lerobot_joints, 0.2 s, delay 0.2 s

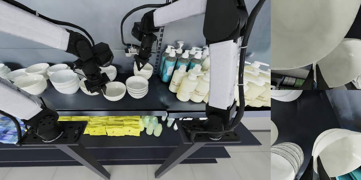R joints 36 116 99 -61 -4 -23, 343 -38 107, 12 19 -97, 86 -50 1, 6. L joints -42 76 44 -48 -1 -73, 178 151 58, 15 -10 -98, 50 -85 16, 3. Camera -174 2 389, 75 -3 -66, -2 -100 2
{"right_j1.pos": 36.4, "right_j2.pos": 116.0, "right_j3.pos": 98.8, "right_j4.pos": -61.1, "right_j5.pos": -4.3, "right_j6.pos": -22.6, "right_grip.pos": 7, "left_j1.pos": -42.4, "left_j2.pos": 76.2, "left_j3.pos": 44.1, "left_j4.pos": -48.0, "left_j5.pos": -1.3, "left_j6.pos": -72.7, "left_grip.pos": 3}

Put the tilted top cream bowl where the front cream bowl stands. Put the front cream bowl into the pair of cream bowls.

{"right_j1.pos": 36.5, "right_j2.pos": 116.9, "right_j3.pos": 101.7, "right_j4.pos": -62.9, "right_j5.pos": -3.6, "right_j6.pos": -22.6, "right_grip.pos": 0, "left_j1.pos": -43.4, "left_j2.pos": 74.2, "left_j3.pos": 44.8, "left_j4.pos": -50.8, "left_j5.pos": -1.5, "left_j6.pos": -73.8, "left_grip.pos": 0}
